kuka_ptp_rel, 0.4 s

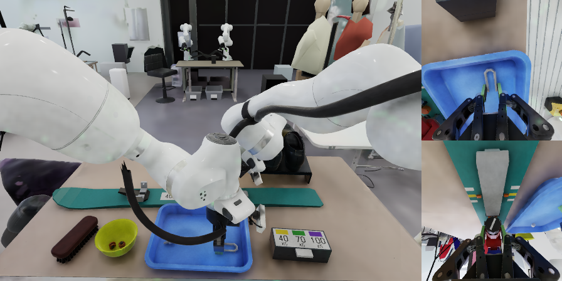R joints 36 25 -7 -108 57 136 79, 552 10 57, -2 60 -80, -100 -4 0, 37. L joints -58 13 8 -127 -2 140 46, 347 -19 15, 0 0 -100, -100 6 0, 27. Camera -99 1 590, 88 1 -47, 1 -100 0

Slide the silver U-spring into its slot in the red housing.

R: PTP_REL {A1 -0.01, A2 -0.10, A3 0.01, A4 -0.03, A5 0.02, A6 -0.04, A7 -0.01}
R: GRIP(0.3)
L: PTP_REL {A1 1.48, A2 -6.97, A3 0.78, A4 1.09, A5 1.63, A6 -7.99, A7 0.65}
L: GRIP(0.0)
